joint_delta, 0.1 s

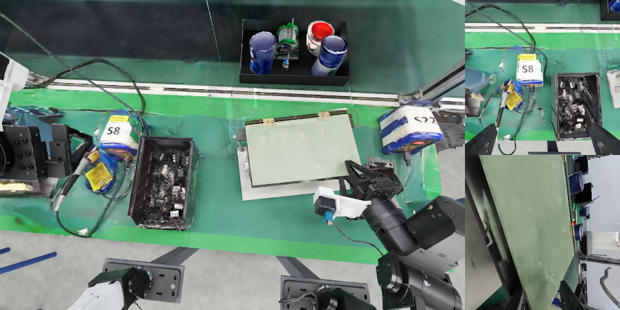R joints -21 54 24 -8 -34 -98, 293 -238 141, 81 29 -50, 54 -9 83, 36. L joints 14 77 98 -84 6 12, 273 278 313, 47 0 -88, 0 -100 0, 95. Camera 186 -17 626, 25 6 -97, 8 -100 -4

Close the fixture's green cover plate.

R499494497519508507501
